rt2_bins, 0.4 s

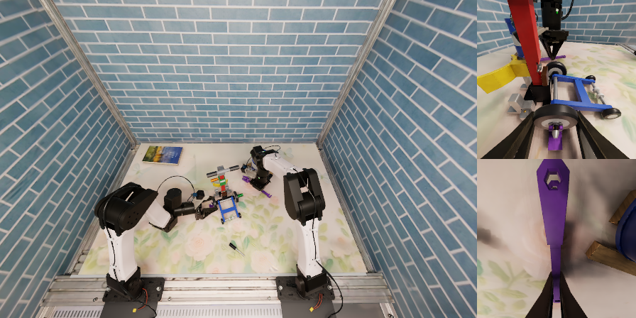R 409 -173 18, 2 2 -100, 78 -63 0, 9. L 319 47 29, 30 -92 -26, -95 -32 0, 55. Camera -53 -58 801, 64 -1 -77, -1 -100 1

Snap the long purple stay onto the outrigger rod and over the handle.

0 127 129 133 130 128 126 255 130 129 128 129 127 119 213
